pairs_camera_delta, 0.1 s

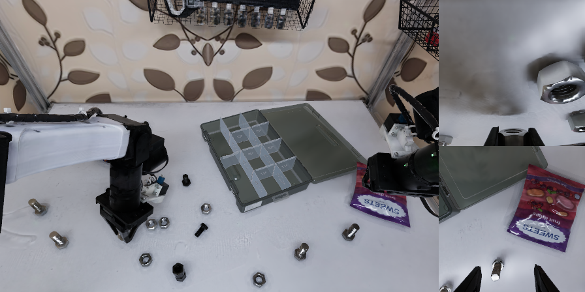R 322 74 516, 4 32 95, 99 8 -7, 50. L -208 190 561, -21 86 47, 82 42 -39, 26. Camera 571, 0 -68 -74

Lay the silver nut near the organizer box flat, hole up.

R: position x=+0 y=+0 z=+0 rotation rx=-0.1 ry=+0.0 rz=+0.0 grip=-1 | L: position x=-2 y=+6 z=+3 rotation rx=-0.3 ry=-0.3 rz=+0.2 grip=-12
